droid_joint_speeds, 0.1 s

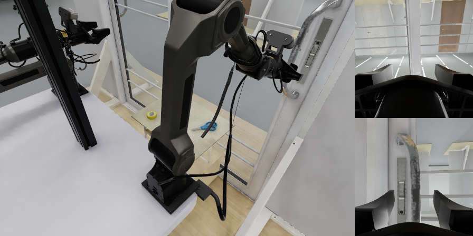R joints -2 100 -50 1 -22 0, 479 -317 935, 94 -5 -35, 6 100 1, 62. L joints 1 2 1 -5 2 7, 188 301 978, 100 1 2, -1 100 4, 86. Camera -211 -528 1276, 53 53 -66, 71 -70 1

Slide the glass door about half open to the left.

[-0.02, 0.24, -0.18, -0.13, -0.05, 0.08, 0.32, 0.00, 0.00, 0.00, 0.00, 0.00, 0.00, 0.00]
